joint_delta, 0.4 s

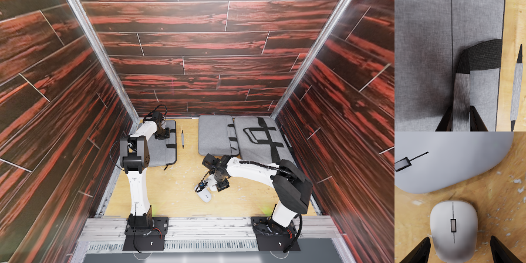R joints 52 105 66 -49 0 -62, 197 -51 34, 2 2 -100, 91 41 3, 75. L joints 0 131 105 -45 10 -9, 515 280 44, 31 -16 -94, 10 -97 20, 18. Camera -46 59 801, 63 0 -78, -1 -100 -1

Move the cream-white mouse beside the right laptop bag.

R500514475528498506501 L500508510482506503482
